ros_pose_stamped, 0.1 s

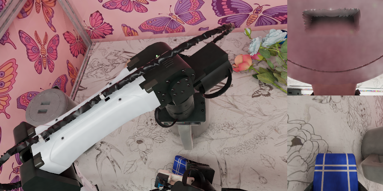R 142 52 42, 60 42 -68, 80 -21 57, 51. L 231 53 215, 19 0 -98, 4 -100 0, 34. Camera -2 4 700, 50 27 -82, 14 -96 -23
right_pose: {position: {x: 0.1419, y: 0.0522, z: 0.0418}, orientation: {x: 0.670, y: 0.626, z: 0.395, w: 0.054}}
right_gripper: {position: 0.0511}
left_pose: {position: {x: 0.2308, y: 0.0528, z: 0.2154}, orientation: {x: 0.995, y: 0.019, z: 0.098, w: 0.001}}
left_gripper: {position: 0.0340}

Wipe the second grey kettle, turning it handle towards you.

right_pose: {position: {x: 0.1442, y: 0.0470, z: 0.0436}, orientation: {x: 0.676, y: 0.615, z: 0.400, w: 0.073}}
right_gripper: {position: 0.0104}
left_pose: {position: {x: 0.2251, y: 0.0556, z: 0.2155}, orientation: {x: 0.996, y: 0.022, z: 0.085, w: 0.000}}
left_gripper: {position: 0.0000}
